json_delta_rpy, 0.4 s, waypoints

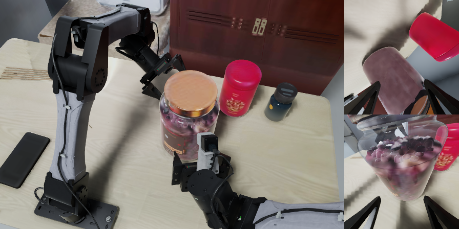R 186 -6 95, 83 44 -35, 42 -90 -14, 90. L 362 84 123, -27 -79 -55, 48 -60 64, 92. Camera -125 -28 700, 56 14 -82, 25 -97 0

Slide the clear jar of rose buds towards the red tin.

{"right": {"position": {"x": 3.7, "y": 8.6, "z": 14.1}, "rotation": {"roll": 0.4, "pitch": -11.3, "yaw": -14.2}}, "left": {"position": {"x": -3.0, "y": 2.5, "z": -4.1}, "rotation": {"roll": 1.1, "pitch": -0.5, "yaw": -1.5}}}
